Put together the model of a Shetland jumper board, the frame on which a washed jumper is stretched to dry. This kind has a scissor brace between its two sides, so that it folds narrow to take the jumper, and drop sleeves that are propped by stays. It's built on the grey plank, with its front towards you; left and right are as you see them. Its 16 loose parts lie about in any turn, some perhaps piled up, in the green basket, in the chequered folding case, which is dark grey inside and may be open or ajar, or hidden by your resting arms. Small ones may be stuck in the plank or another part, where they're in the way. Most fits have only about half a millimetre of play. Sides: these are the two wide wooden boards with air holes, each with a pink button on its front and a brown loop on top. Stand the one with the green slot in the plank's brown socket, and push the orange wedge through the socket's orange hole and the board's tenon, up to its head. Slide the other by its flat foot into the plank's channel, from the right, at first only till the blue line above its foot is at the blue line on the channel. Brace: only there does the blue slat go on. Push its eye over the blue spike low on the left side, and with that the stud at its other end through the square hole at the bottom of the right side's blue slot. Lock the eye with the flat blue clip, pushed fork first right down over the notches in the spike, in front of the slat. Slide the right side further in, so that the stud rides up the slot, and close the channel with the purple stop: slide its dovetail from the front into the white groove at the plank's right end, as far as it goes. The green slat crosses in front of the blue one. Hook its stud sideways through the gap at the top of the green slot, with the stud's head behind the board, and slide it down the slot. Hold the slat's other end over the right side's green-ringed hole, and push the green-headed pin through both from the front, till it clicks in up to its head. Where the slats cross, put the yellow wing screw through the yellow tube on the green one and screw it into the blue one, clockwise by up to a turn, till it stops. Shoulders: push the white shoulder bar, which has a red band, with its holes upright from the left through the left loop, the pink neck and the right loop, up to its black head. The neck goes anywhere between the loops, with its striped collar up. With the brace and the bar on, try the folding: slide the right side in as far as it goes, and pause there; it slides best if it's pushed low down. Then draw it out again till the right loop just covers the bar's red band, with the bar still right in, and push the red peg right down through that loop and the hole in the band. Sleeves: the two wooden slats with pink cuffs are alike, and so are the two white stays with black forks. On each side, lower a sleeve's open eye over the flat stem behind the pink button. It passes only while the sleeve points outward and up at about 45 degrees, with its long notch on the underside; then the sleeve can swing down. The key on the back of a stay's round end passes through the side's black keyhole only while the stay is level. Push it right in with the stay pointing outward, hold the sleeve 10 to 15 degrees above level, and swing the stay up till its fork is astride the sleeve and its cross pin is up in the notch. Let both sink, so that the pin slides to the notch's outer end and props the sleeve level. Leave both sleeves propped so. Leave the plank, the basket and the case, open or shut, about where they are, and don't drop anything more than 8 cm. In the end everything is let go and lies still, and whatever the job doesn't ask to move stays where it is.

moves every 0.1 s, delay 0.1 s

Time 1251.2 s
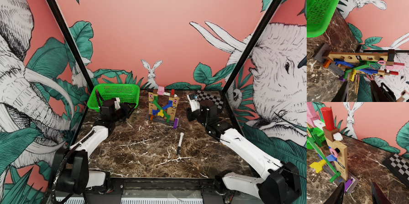C550 R553659373472546585592487537042 L472666377559536572535408518035

R522523478494481492500 L479527495490487515500
R518522479494480493500 L483523499492488515500
R516523480493478497500 L485515510492488517500
R516524481492475500500 L487508522493487520500
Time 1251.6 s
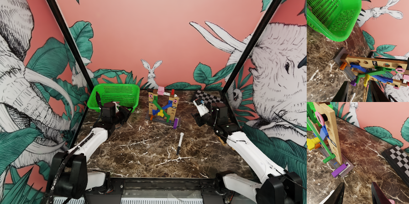C550 R563667369467554577587486547042 L467672376546548575542414529035

R508516485495479501500 L489504521495489516500
R502516485495479504500 L488506525494488517500
R499511485497479506500 L487510528492487518500
R500507488499482507500 L489508527492489516500
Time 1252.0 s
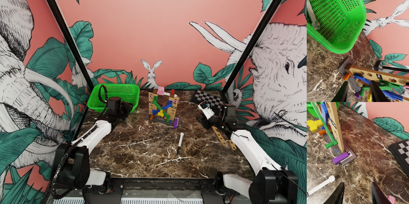C550 R569674366456560567579492560042 L466672385531556577550422537035

R502503488501485507500 L488508529491489516500
R499498487503485508500 L485511529489488517500
R498497487503487508500 L487511528490489515500
R499498487503489508500 L485516527488489516500
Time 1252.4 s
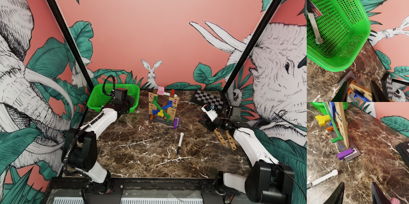C550 R573677364446558561574497568042 L465672398515564576556431547035

R496498486503490508500 L481521525485489517500
R495497487503491506500 L482518520486490515500
R494497489502493505500 L477522518484490515500
R493496492502494503500 L472527514481488516500
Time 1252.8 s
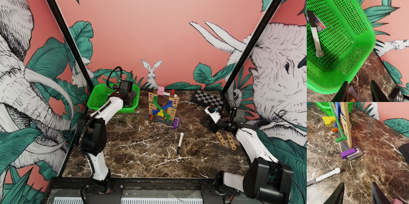C550 R574677361440554558570500572042 L462676411498572570558444559035

R494497494501495503500 L474524510484490514500
R495497495501496503500 L470529506481489515500
R495497495501497502500 L464533500479488517500
R495497496501497502500 L468525500483490514500
